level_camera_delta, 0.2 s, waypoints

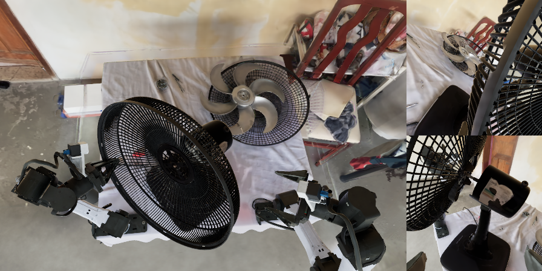R 214 722 152, -92 15 37, 37 -2 93, 92. L -231 822 256, 70 21 68, 62 -65 -44, 10. Camera 1143, 4 92 39, 100 -4 0

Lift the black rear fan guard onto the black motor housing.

R500500500500501500500 L509505496498499498491
